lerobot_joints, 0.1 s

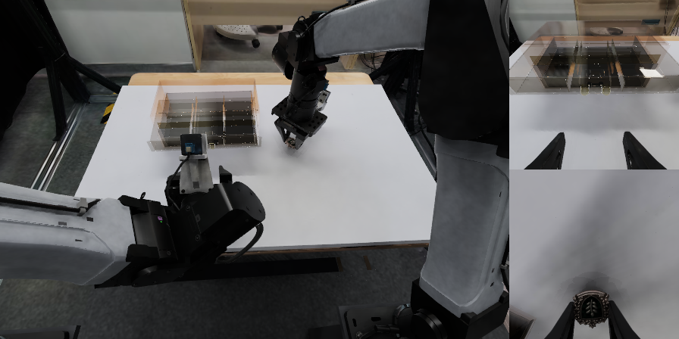R joints 18 124 93 -58 0 62, 389 -180 28, 1 1 -100, -69 -73 -1, 33. L joints -69 107 48 7 -61 -47, 272 15 78, 92 3 -38, 2 -100 -2, 57. Camera 8 -51 460, 57 -6 -82, -6 -100 3
{"right_j1.pos": 18.5, "right_j2.pos": 123.8, "right_j3.pos": 92.5, "right_j4.pos": -58.2, "right_j5.pos": -0.1, "right_j6.pos": 61.5, "right_grip.pos": 35, "left_j1.pos": -69.1, "left_j2.pos": 106.5, "left_j3.pos": 48.1, "left_j4.pos": 7.0, "left_j5.pos": -60.9, "left_j6.pos": -47.1, "left_grip.pos": 60}

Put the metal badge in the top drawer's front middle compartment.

{"right_j1.pos": 19.8, "right_j2.pos": 117.6, "right_j3.pos": 100.5, "right_j4.pos": -69.0, "right_j5.pos": 1.0, "right_j6.pos": 52.3, "right_grip.pos": 32, "left_j1.pos": -69.1, "left_j2.pos": 106.5, "left_j3.pos": 48.1, "left_j4.pos": 7.0, "left_j5.pos": -60.9, "left_j6.pos": -47.1, "left_grip.pos": 61}
